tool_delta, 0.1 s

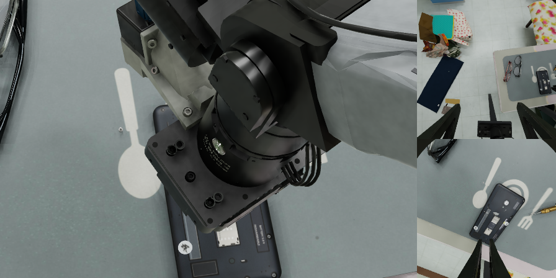R 48 608 262, -12 99 12, 79 2 61, 14. L -320 374 260, -3 88 47, 100 -1 7, 92. Camera 682, 6 90 44, 100 -7 0

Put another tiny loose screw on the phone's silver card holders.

R515527481497502524500 L500500500500500500500
